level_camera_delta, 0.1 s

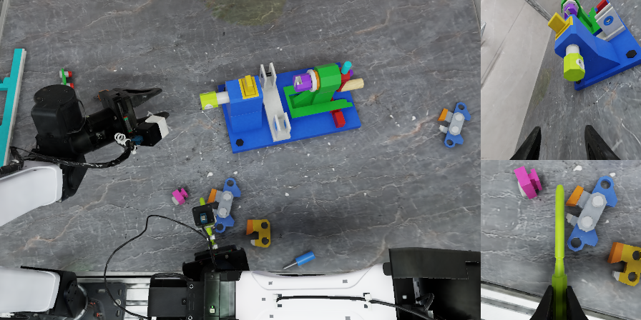R -38 761 77, -11 88 47, 97 0 24, 13. L -144 695 343, 76 31 57, 17 75 -64, 45. Camera 815, 1 95 32, 100 -1 0

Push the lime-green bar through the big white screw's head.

R502481526502499502487 L486502492500505501501
